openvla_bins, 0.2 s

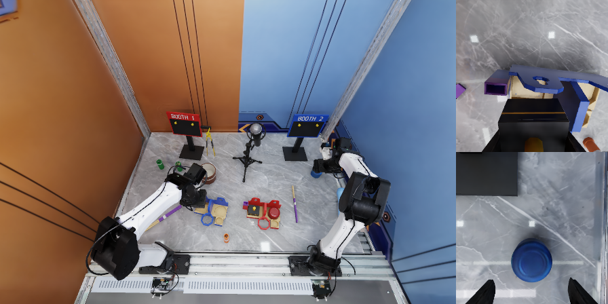R 483 88 973, 3 28 96, 100 0 -3, 69. L -133 224 835, 12 49 86, 99 -1 -13, 51. Camera 892, -1 -63 -78

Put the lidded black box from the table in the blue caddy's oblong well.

128 128 128 128 128 128 188 128 133 134 129 131 134 118
